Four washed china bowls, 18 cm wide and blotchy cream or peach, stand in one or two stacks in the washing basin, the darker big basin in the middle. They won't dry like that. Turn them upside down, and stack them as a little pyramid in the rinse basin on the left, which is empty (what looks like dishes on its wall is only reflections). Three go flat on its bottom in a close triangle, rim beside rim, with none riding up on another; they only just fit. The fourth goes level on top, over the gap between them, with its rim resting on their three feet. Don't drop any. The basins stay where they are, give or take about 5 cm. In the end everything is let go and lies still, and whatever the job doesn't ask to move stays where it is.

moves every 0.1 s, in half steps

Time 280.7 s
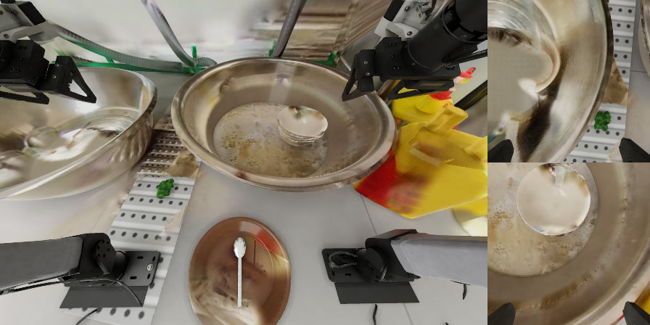C553 R564544323501589546600500498092 L413543322502591541600498498092

R499502504500492497495 L504500507503496497500
R497506509501484493495 L510498513507494493500
R493514518501464482485 L524496529517484483500
R489520528501446473487 L537494545524478473500
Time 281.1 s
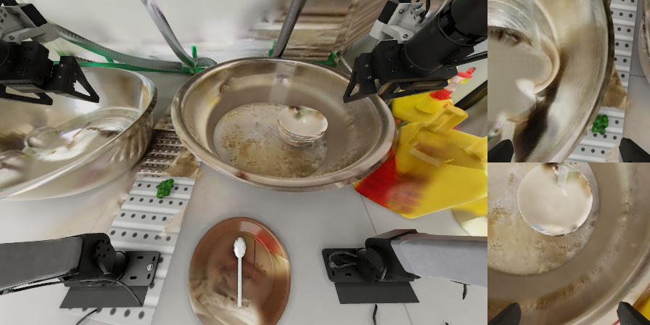C553 R564545323501589546600495506079 L413544324503590543600495502092

R486526537504424462477 L557484559533472460500
R484530545505410455483 L569468567543466450500
R482536550506400450476 L579458568547466440500
R480536553508396449484 L583450567547466434500
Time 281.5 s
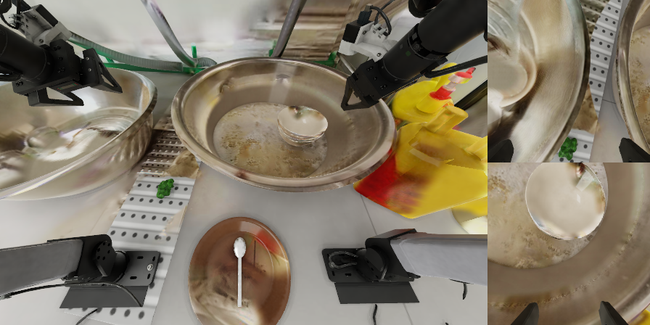C553 R563550328501589546586476545048 L422545332513582556596475515092

R479546550509394448483 L586444561544470429500
R478552546511392449491 L590438557543472424500
R479566541512392448494 L593434545538478420500
R481572537513392449500 L594428538537482419500
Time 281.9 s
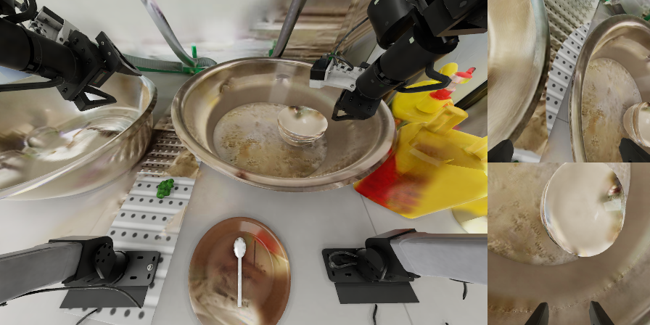C553 R561563333499589545545460580035 L434542339527567569580444523092

R481566531516402455500 L594424527531486416500
R482554530521412462500 L595420520530490415500
R485528530522434474500 L593418507526496413500
R488510527521454484500 L592416500523500413500
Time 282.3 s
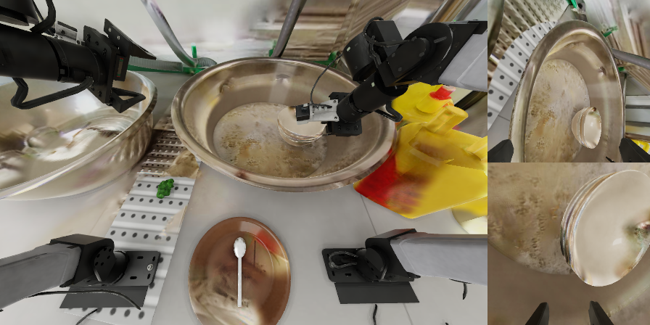C553 R560576336498589545503455589035 L446538341543548577552417522092

R489490526518472493500 L583416492519504418500
R493486518514484497500 L576416488516508423500
R495486511510490501500 L558424486515508439500
R496490504507494501500 L545432485515508453500
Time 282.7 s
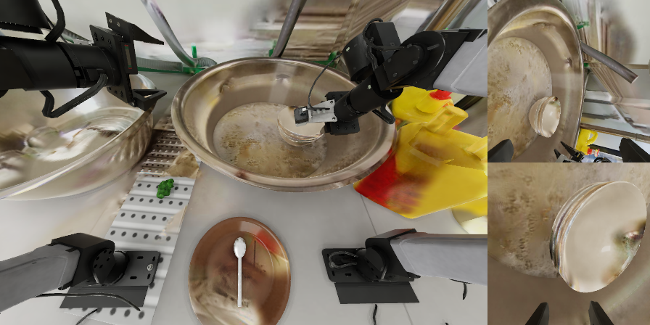C553 R559575339497587550495450587035 L455534340555530578523405521092

R496492501506496503500 L530442487515508467500
R496494499504496501500 L520450488514506480500
R496492499 L513456490514506486500
R496490499 L511462489513506490500
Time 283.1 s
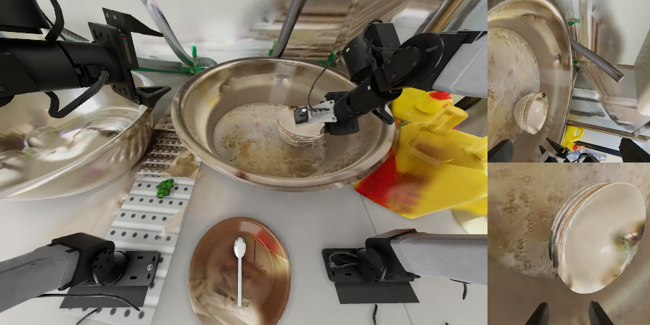C553 R559576339496586550494450586035 L457531340557525578515403520092

R496490499 L511464489513506493500
R499494499 L511466489511506494500
L510472490510506496500
L506480494508504497500
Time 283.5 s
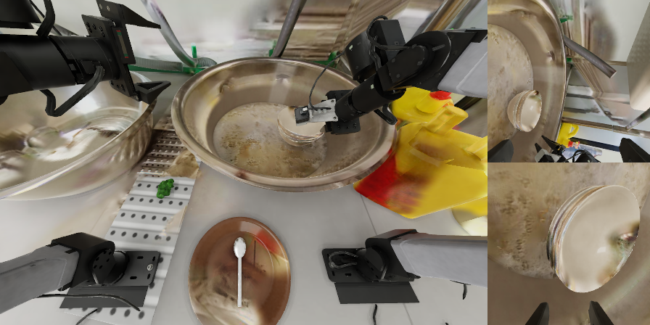C553 R559574339495586551493448585035 L458528339559520578513402515092

L503490497
hold
hold
L500506500
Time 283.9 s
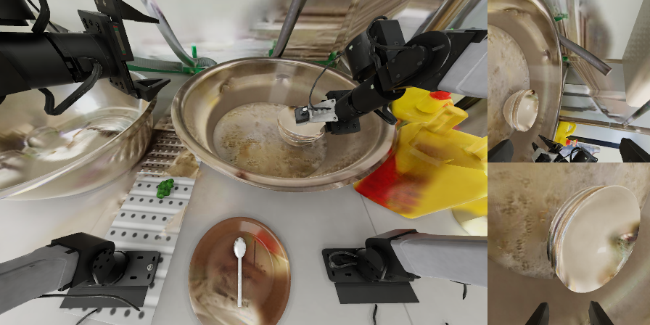C553 R559574339495586551493448585035 L458527339560518578512402513092

L500506500
hold
hold
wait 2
R499510501
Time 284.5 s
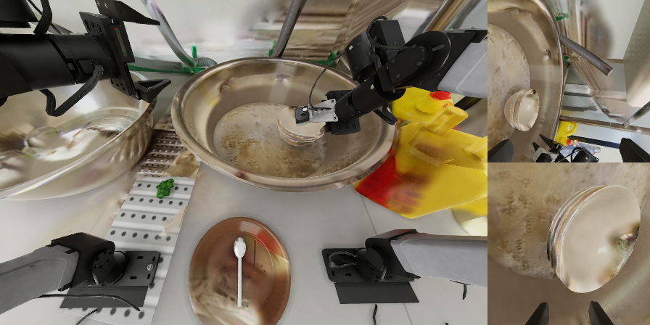C553 R559575339495586551493448585035 L458527339560518578512402514092

R499518504
R497540509
R495548514499500501500
R496544516
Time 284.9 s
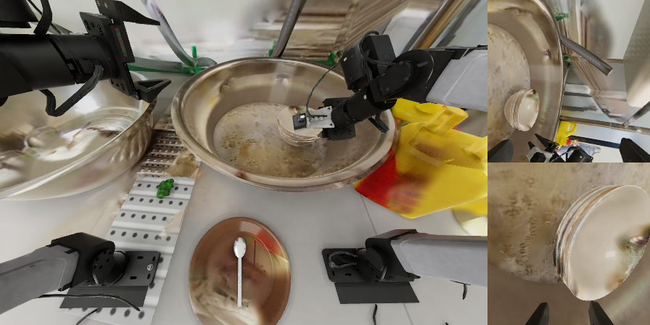C553 R558580338495586551493449586035 L458527339560518578512402514092

R495538523
R496538524
R495540523
R497538520
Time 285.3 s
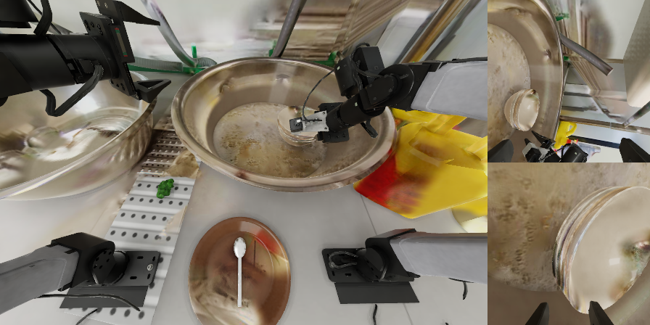C553 R558584340494586551494448585035 L458527339560518578512402514092

R496532518497500500490
R497528517497500500490
R499528516497500500495
R499530513
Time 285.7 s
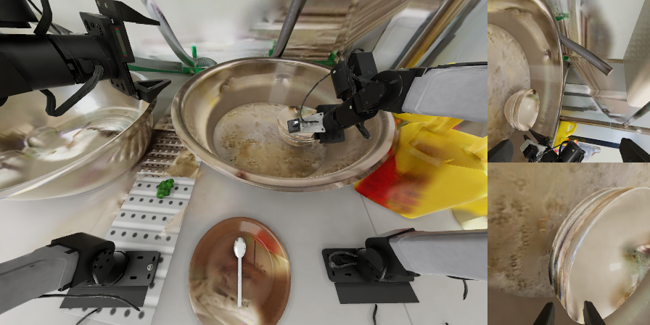C553 R558587343494585552494448585026 L458527339560518578512402514092

R499528513
R497526511
R500522508
R500520506
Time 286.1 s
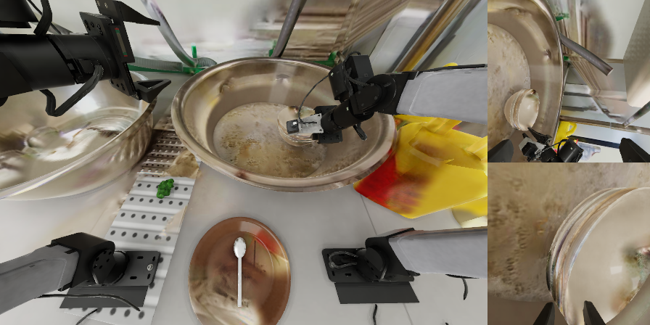C553 R557588344494585553494447585026 L458527338560518578512402514092

R500518503
R500518503
R499520501
R499520501
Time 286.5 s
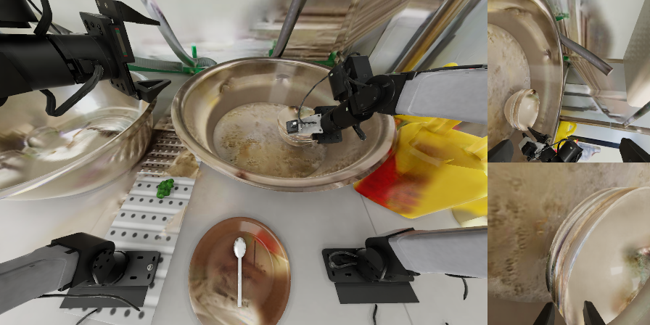C553 R557589344494585552494448585026 L458527338560518578512402514092

R500516500
R500508500
hold
hold
R500502500500500500495
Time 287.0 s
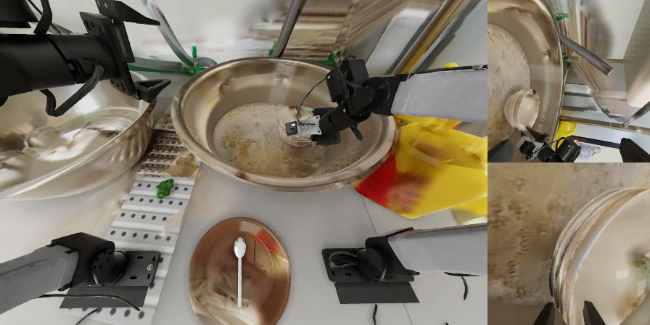C553 R557590344494586551494449586025 L458527338560518578512402514092

R500500500500500500495
R500500500500500500495
R500500500500500500495
R500500500500500500495
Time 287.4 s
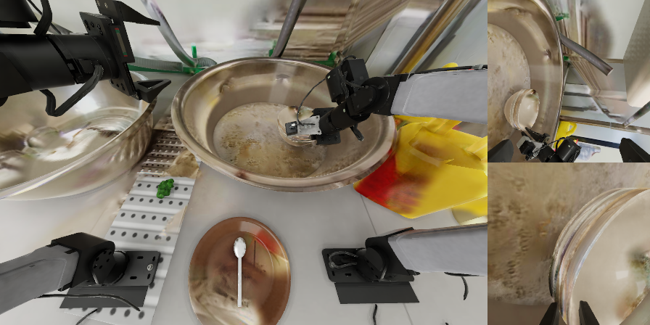C553 R557590344494586551494449586018 L458527338560518578512402514092

R501500499500500500495
R501500499500500500495
R501500499500500500495
R500500500500500500495
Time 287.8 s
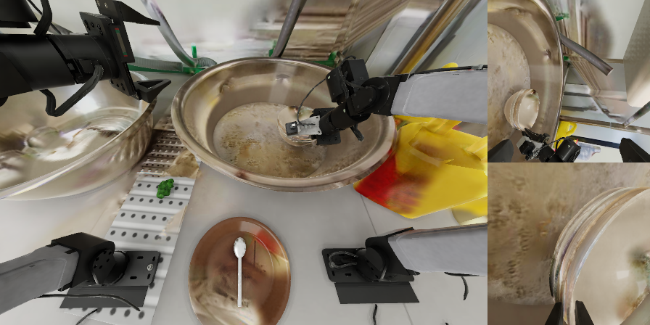C553 R557590344494586551494449586011 L458527338560518578512402514092

R500498500500500500495
R500500500500500500495
R500500500500500500495
R499500499500500500495
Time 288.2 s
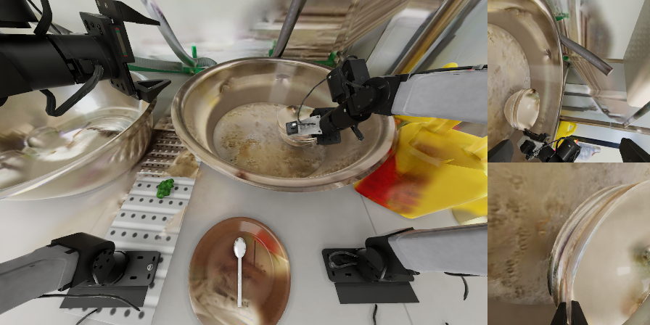C553 R558590345494586551494449586005 L458527338560518578512402514092

R499500499499500499495
R500500497499500499495
R501500499499500499495
R501500499499500499508
hold
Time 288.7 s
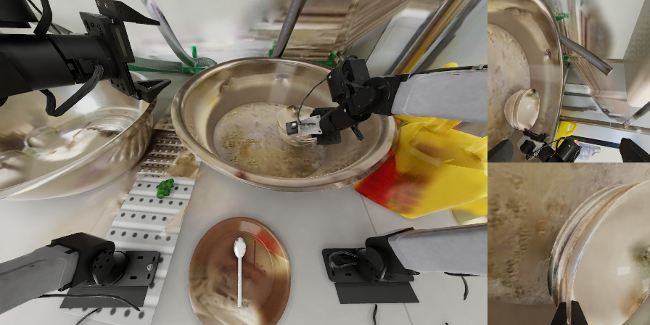C553 R558590345494586551494449586005 L458527338560518578512402514092

hold
hold
R501490499499500499490
R501480499
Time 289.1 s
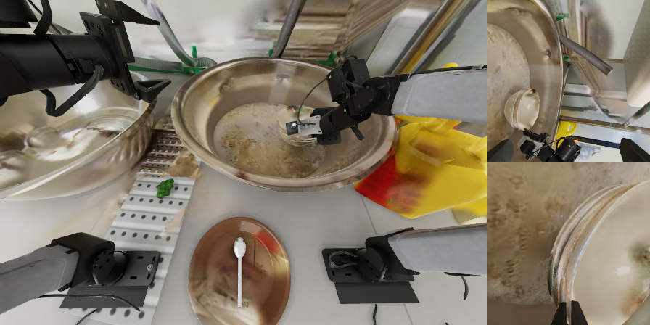C553 R558590344494586551494449586005 L458527338560518578512402514092

R501450499
R500422500
R483394514507504510495
R466376532516506521495
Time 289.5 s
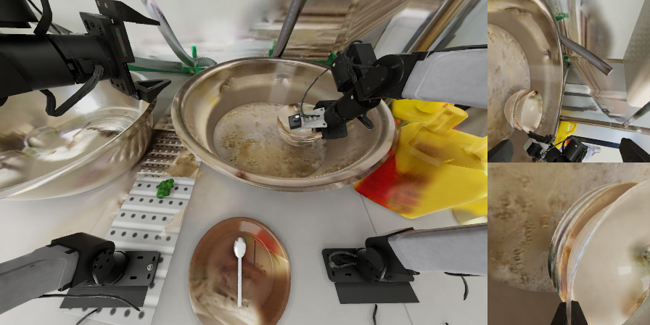C553 R558582343495588547494453588005 L458527338560518578512402514092

R427376552526510545495
R393382567531514566495
R357388573530516590495
R334378584533516607495
